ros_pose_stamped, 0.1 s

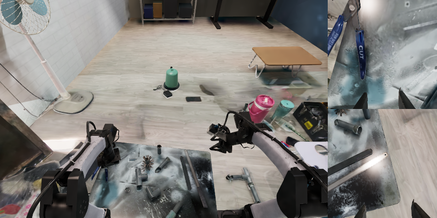R 313 -199 152, 23 62 -75, 94 -34 0, 49. L 246 311 83, -4 8 -100, 35 -93 -9, 33. Camera -84 55 848, 68 -2 -73, -3 -100 0
right_pose: {position: {x: 0.3127, y: -0.1994, z: 0.1524}, orientation: {x: -0.766, y: -0.536, z: -0.291, w: 0.204}}
right_gripper: {position: 0.0491}
left_pose: {position: {x: 0.2460, y: 0.3110, z: 0.0826}, orientation: {x: -0.983, y: -0.179, z: 0.013, w: 0.041}}
left_gripper: {position: 0.0326}

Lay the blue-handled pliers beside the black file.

right_pose: {position: {x: 0.3127, y: -0.1994, z: 0.1525}, orientation: {x: -0.766, y: -0.536, z: -0.291, w: 0.203}}
right_gripper: {position: 0.0496}
left_pose: {position: {x: 0.2612, y: 0.3416, z: 0.0878}, orientation: {x: -0.987, y: -0.159, z: 0.003, w: 0.012}}
left_gripper: {position: 0.0332}
